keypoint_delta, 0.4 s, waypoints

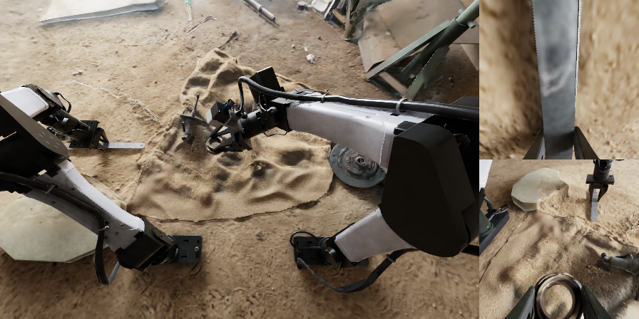R -66 426 226, -88 44 -19, -21 1 98, 42. L -503 575 293, 1 100 5, 1 -5 100, 25. Camera 589, 0 93 38, 100 0 0

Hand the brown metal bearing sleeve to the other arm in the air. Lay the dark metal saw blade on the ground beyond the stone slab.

R499497500497494507499494486 L501502500501501489501499510
